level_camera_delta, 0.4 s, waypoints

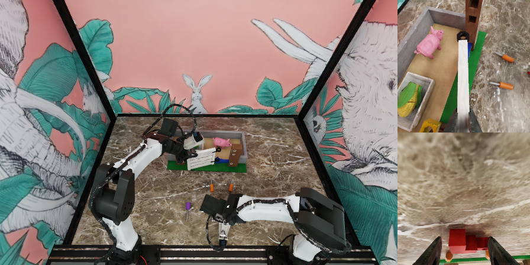R 110 864 268, 2 94 33, -99 -3 12, 57. L -13 738 482, 70 69 19, 27 -1 -96, 12. Camera 884, 0 77 64, 100 -1 0

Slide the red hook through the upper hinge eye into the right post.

R508506500500500497501 L500500500500500500488
